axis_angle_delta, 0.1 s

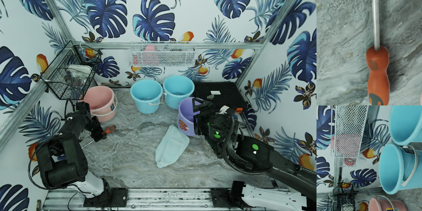R 272 -94 376, 95 21 -24, -19 -21 -96, 93. L 324 398 90, 25 -6 -97, 78 61 16, 92. Camera -56 59 807, 63 0 -78, 0 -100 0

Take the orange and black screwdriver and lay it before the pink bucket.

right position: 0.0 0.0 0.0; rotation: 0.01 -0.16 -0.99 0.1; gripper: 9.4
left position: 0.0 0.0 1.4; rotation: 0.19 -0.91 0.36 1.3; gripper: 9.4
